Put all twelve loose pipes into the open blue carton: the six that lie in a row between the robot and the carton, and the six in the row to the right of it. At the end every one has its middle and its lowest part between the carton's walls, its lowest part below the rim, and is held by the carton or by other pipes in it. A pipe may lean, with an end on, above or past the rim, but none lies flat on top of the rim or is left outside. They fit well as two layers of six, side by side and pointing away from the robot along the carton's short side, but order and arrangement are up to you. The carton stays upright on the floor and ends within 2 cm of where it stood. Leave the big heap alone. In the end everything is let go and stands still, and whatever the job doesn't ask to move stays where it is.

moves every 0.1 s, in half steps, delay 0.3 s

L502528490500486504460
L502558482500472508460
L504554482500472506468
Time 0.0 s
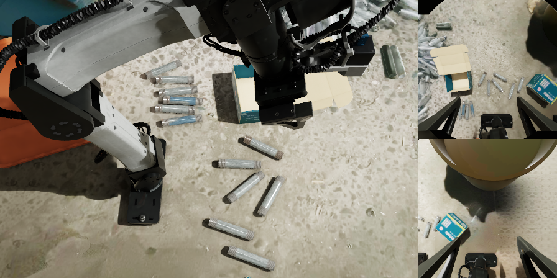C565 R529614182543590499500499400094 L530612320545589499497500400094

L506548490500462500487
L512544494502452494493
L510536494502460494500
L510544492502456494500
L514548494500452494500
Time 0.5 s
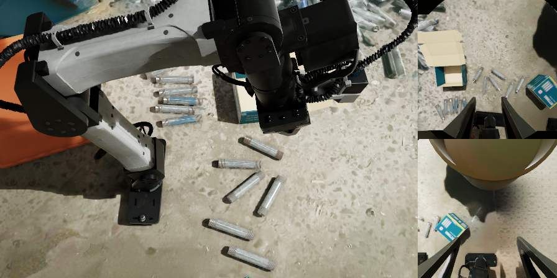C565 R529614182543590499500499400094 L530624315536593503509500400042

L512542494500460496500
L512546494500456496500
L516556492500452498500
L512556492500460500500
L512564490498458502500
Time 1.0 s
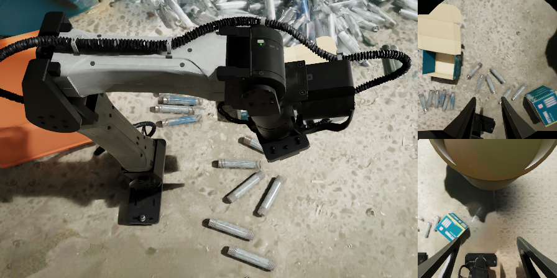C565 R529614182543590499500499400094 L530636311531595510530500405042

L514566490498454500500
L512556492500462500500
L512564490500458502500
L512566488498454500500
L508556490500462500500
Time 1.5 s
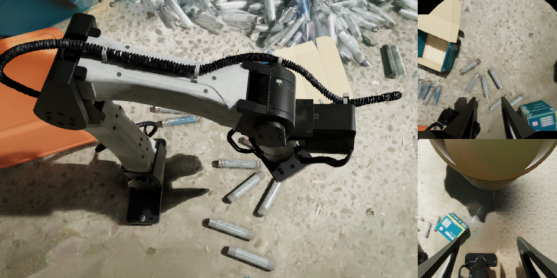C565 R529614182543590499500499400094 L530648308524596515551500414042

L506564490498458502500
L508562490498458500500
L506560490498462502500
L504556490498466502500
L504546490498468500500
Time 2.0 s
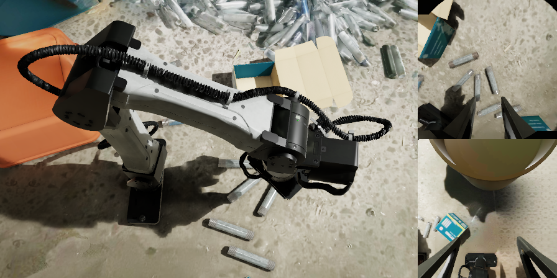C565 R529614182543590499500499400094 L532660304518597517569500428042

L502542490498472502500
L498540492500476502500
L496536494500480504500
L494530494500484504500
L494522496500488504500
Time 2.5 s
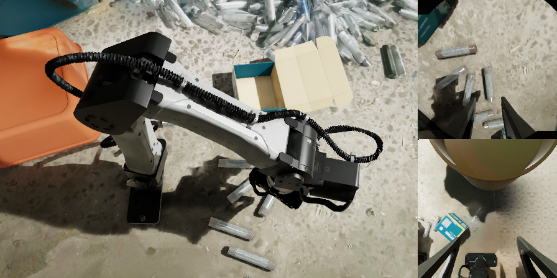C565 R529614182543590499500499400094 L533669302514597518581499442042

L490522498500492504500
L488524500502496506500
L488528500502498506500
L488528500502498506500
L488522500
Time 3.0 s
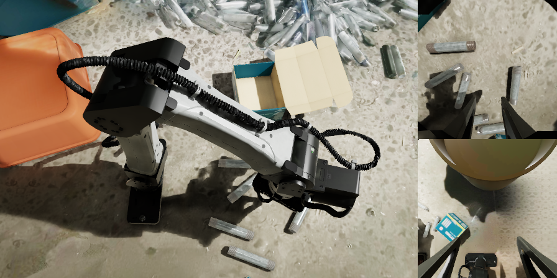C565 R529614182543590499500499400094 L534673301513598518586498448042

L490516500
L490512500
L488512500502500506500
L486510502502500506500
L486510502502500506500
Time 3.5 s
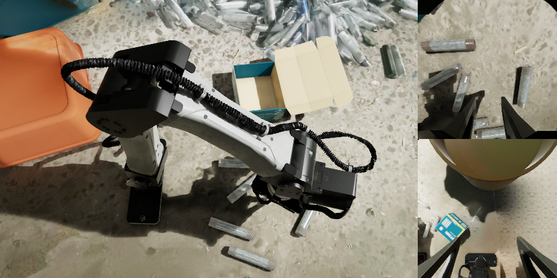C565 R529614182543590499500499400094 L534675301513598518586498449042

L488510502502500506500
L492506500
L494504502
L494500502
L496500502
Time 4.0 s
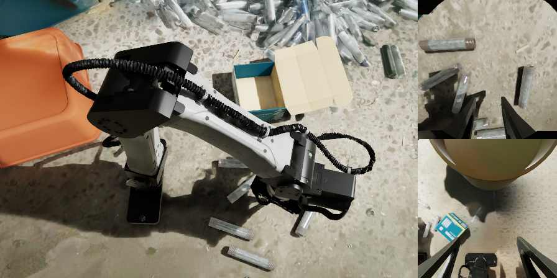C565 R529614182543590499500499400094 L533676300512598518586499449042

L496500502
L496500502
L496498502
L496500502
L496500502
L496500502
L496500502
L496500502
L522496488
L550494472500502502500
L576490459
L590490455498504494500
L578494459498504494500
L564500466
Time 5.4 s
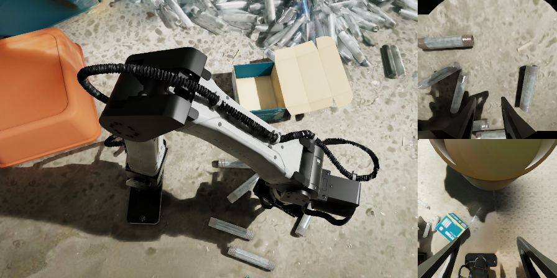C565 R529614182543590499500499400094 L536678299508598519586503448042

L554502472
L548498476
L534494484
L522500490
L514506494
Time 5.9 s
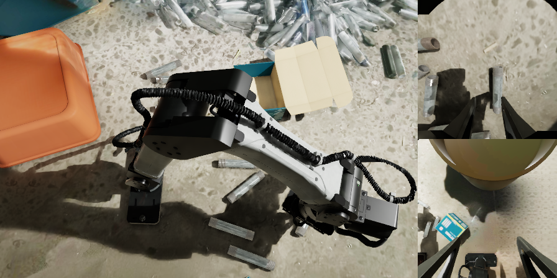C565 R529614182543590499500499400094 L548679292510598518584502446042

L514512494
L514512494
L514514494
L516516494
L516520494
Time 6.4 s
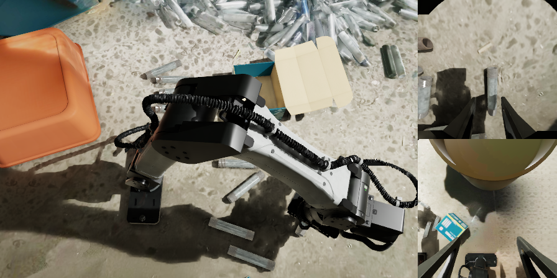C565 R529614182543590499500499400094 L550680291509598519585502447042

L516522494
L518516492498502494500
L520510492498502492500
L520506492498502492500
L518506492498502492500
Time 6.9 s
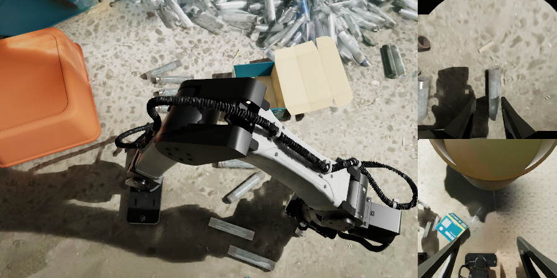C565 R529614182543590499500499400094 L549683291508598519585504447042

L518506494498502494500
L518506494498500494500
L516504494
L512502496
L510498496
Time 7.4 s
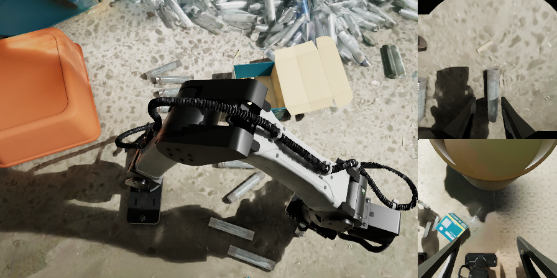C565 R529614182543590499500499400094 L550683291509598519584502447042

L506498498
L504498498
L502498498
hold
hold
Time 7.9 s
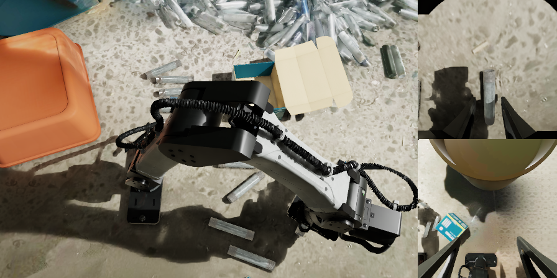C565 R529614182543590499500499400094 L552684290511598518584501447042

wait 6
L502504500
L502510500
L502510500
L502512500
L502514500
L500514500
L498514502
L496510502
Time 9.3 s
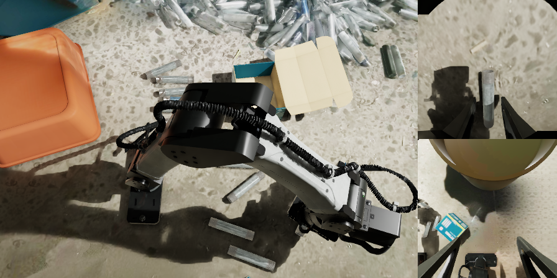C565 R529614182543590499500499400094 L552685290511598518584501446042

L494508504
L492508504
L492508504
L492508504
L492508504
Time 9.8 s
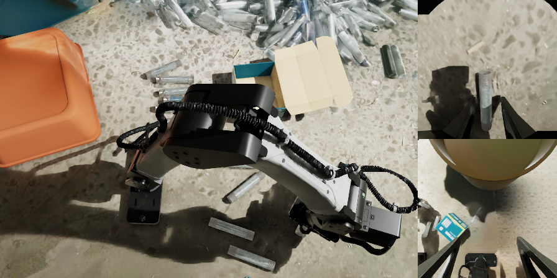C565 R529614182543590499500499400094 L553686290512598518584500446042

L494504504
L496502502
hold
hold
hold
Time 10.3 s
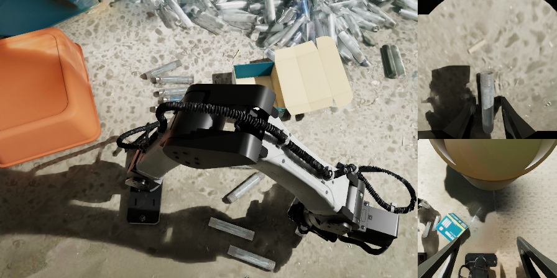C565 R529614182543590499500499400094 L552687290511598518584500446042

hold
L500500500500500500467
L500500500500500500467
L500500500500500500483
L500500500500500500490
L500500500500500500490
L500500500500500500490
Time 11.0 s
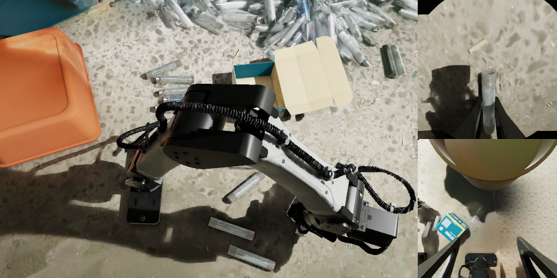C565 R529614182543590499500499400094 L552687290511598518584500446020

L498454504
L498408508500496498490
L492394532498488496490
L492386552496478488490
L483394576496472486490
L482422564496476490490
L471442566498476494490
L465454570498476496490
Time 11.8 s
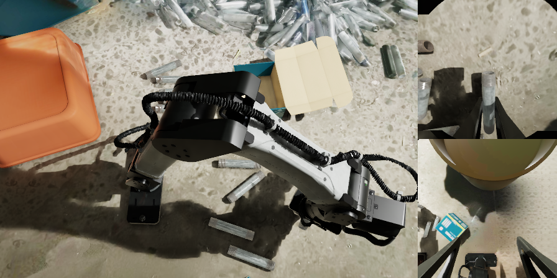C565 R529614182543590499500499400094 L552678294512598518587498451020

L463450582496472494490
L473448568496478492490
L476448564496478490490
L474452564496478490490
L467454576496474490490
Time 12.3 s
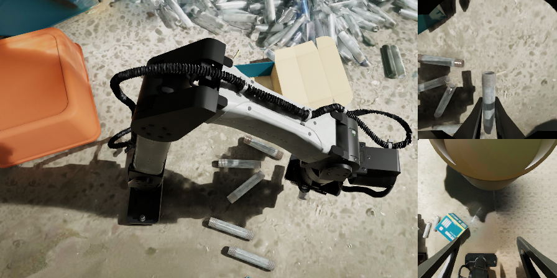C565 R529614182543590499500499400094 L549671308513597519594494467020

L474458562496478490490
L476458558496480490490
L474460560496480488490
L471460576496476486490
L476460560496482488490
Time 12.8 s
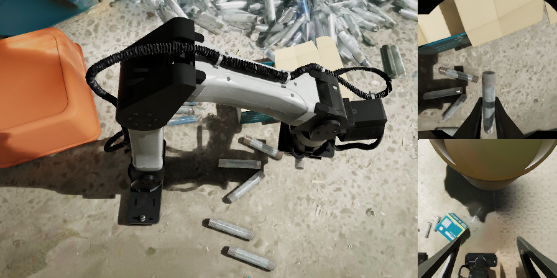C565 R529614182543590499500499400094 L546666323514597521598489483020

L484462558498484486490
L486464560498484484490
L483464574498480482490
L486464562500484484490
L492468560500492484490
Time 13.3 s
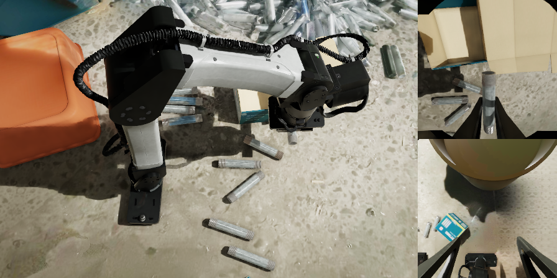C565 R529614182543590499500499400094 L541664336513596523599487500020

L498472564500500484490
L495474580502502482490
L499474566502504484490
L508486554504508486490
L514496542502510486490
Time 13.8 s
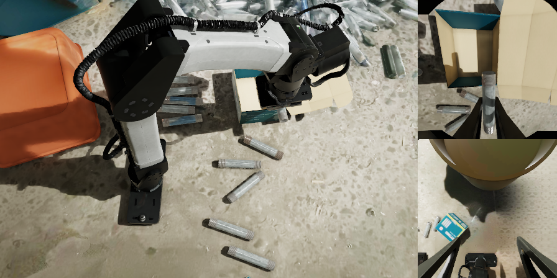C565 R529614182543590499500499400094 L535663350512597523598485513020

L514504544502510488490
L508512544502508490490
L510512536500508492490
L512508528500510490490
L516502526502508490490
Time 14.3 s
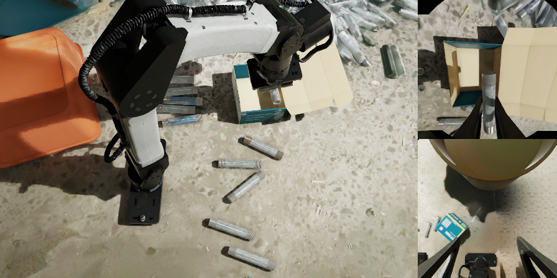C565 R529614182543590499500499400094 L533664361514596524597482515020

L516498520502508490490
L516500514502506490490
L516504510502506490490
L516508508502506492490
L516508508502506492490
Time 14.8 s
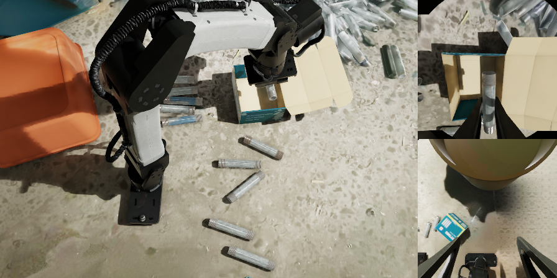C565 R529614182543590499500499400094 L532667365515596524597482514020

L516502510502504492490
L516496510502504490490
L516492510502504490490
L516490508502504490490
L514490508502504492490
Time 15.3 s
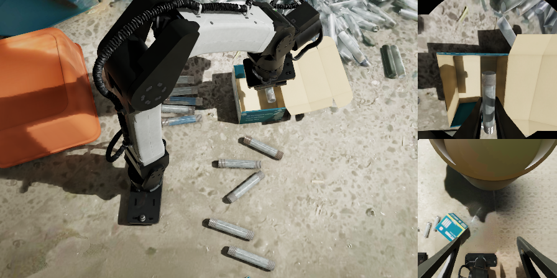C565 R529614182543590499500499400094 L532670365514596523598482513020

L514490508500504492490
L512492508500504492490
L510492506502504494490
L510492504
L506492502
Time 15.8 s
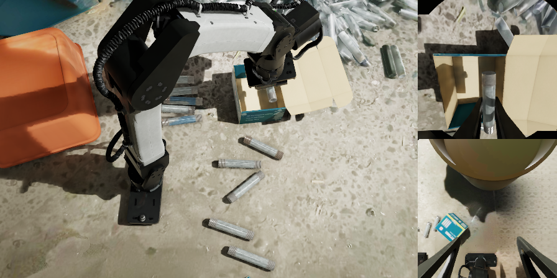C565 R529614182543590499500499400094 L533670365516596523597480512020

L504494500
L504494500
L502494500
L502494500
L502494500
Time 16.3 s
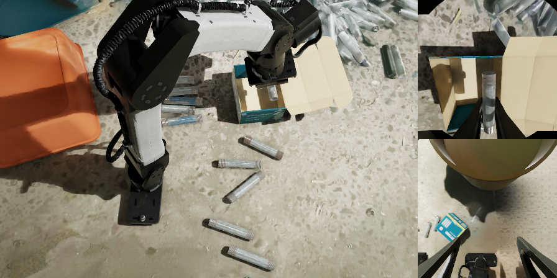C565 R529614182543590499500499400094 L533670366518595523597479511020

L502494500
L502494500
L502494500
L502496500
L502494502
L502506502
L502516504
L502528504
L500544502
L496558498
L494568498496500504490
L494558498496500506490
L494556498496500506490
L496552498
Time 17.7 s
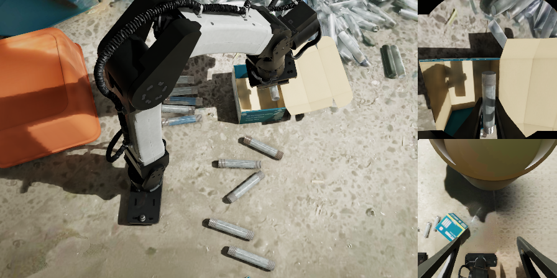C565 R529614182543590499500499400094 L535672367521594526596476510020

L492550496496500506490
L490552494494500506490
L490550494496500506490
L490550494496500506490
L488546494494500506490
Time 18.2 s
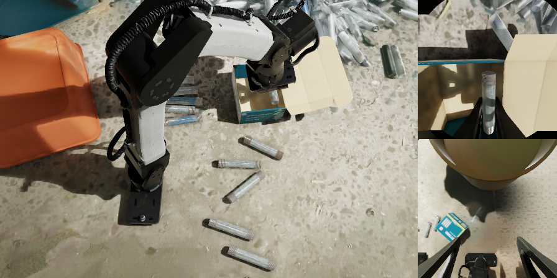C565 R529614182543590499500499400094 L536677367521594526596475510020

L488546494494500506490
L488546494494500506490
L486544494494500508490
L486540492494500508490
L486536492494500508490
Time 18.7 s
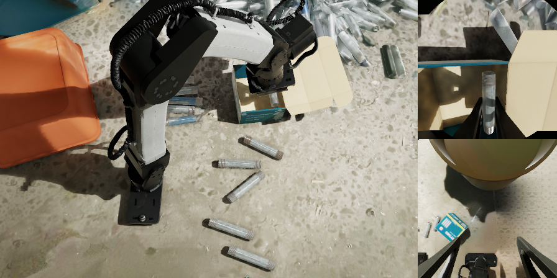C565 R529614182543590499500499400094 L536680368522594526596475510020

L486534492494500506490
L484534492494500508490
L484534492494500508490
L486530492494500506490
L490518496
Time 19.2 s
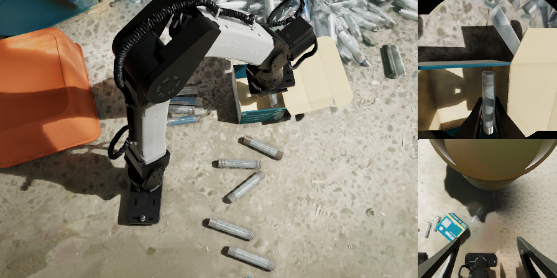C565 R529614182543590499500499400094 L536681368522594526596475510020

L496506500
hold
hold
hold
hold
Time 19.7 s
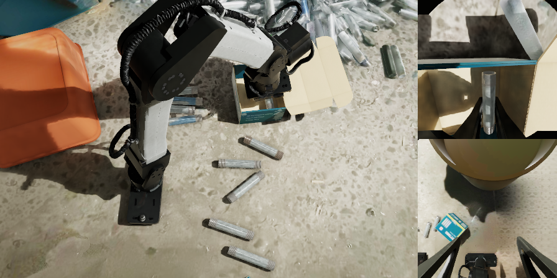C565 R529614182543590499500499400094 L534685367519595524597478511020

L498500500500500502514
L498500500500500502505
hold
L500500498500500500495
hold
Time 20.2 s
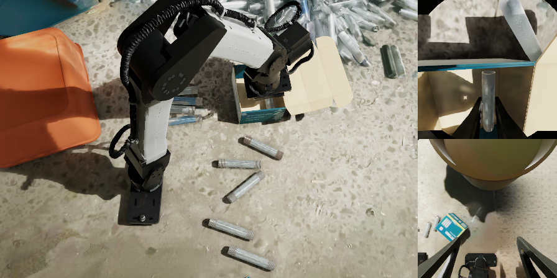C565 R529614182543590499500499400094 L534685367519595524597478511025

hold
L494484498
L490466496
L482442494
L476418492
L476390472500516502500
L480378454500532506500
L479400428500542510500
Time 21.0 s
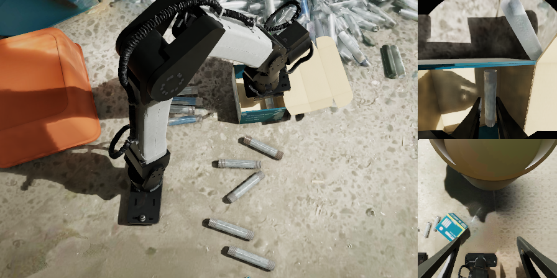C565 R529614182543590499500499400094 L533683367519595523597478511024

L475430408498546512500
L473458400496542514500
L469478398496542516500
L463490396496540516500
L463494402498538516500
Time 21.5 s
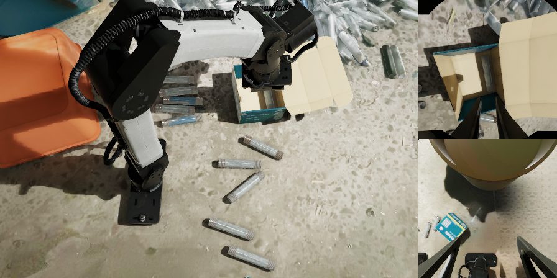C565 R529614182543590499500499400094 L531666359522595523598479493024

L463496404500538514500
L463498404502538512500
L463500412502534512500
L463504414504534512500
L463508418506536512500
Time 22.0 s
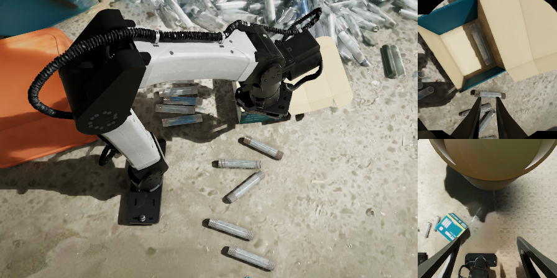C565 R529614182543590499500499400094 L529665342521596516594485468024

L461510424508534512500
L461512426510534512500
L463514430512532512500
L462516436512530510500
L464518448512526508500
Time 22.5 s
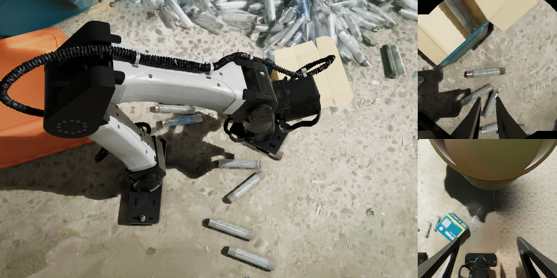C565 R529614182543590499500499400094 L525668323520597511583489445024

L470518462512520504500
L478514470510514502500
L486510478510510500500
L494506484508508496500
L494506488508506496500
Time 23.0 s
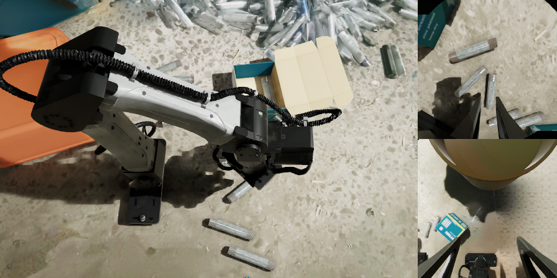C565 R529614182543590499500499400094 L520674310515598510568497427024

L494506492508504498500
L496508496508500498500
L498512502508498496500
L496516506508496498500
L496518506506496498500
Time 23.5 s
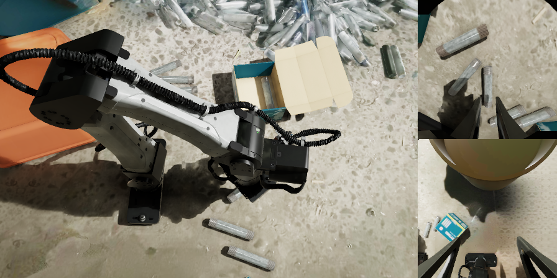C565 R529614182543590499500499400094 L518676306515598510562498422024

L498510506506496498500
L498504506506496498500
L498502506506496498500
L496502506506496500500
L496502506506496500500
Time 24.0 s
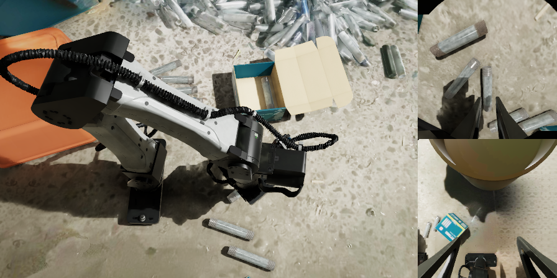C565 R529614182543590499500499400094 L518678305516598510562498422024

L494502506506496500500
L494500506506498500500
L496500504
hold
hold
